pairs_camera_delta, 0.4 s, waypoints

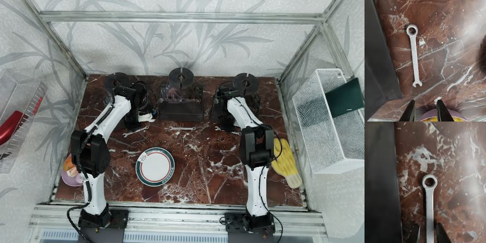R 238 43 987, 21 55 81, -28 83 -49, 20. L -234 30 919, -16 50 85, 36 83 -42, 25. Camera 927, -1 -43 -90

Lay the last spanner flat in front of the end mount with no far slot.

R: position x=+1 y=-5 z=-25 rotation rx=-1.3 ry=+1.2 rz=-0.6 grip=+8 | L: rotation rx=+0.0 ry=+0.0 rz=+0.1 grip=+1
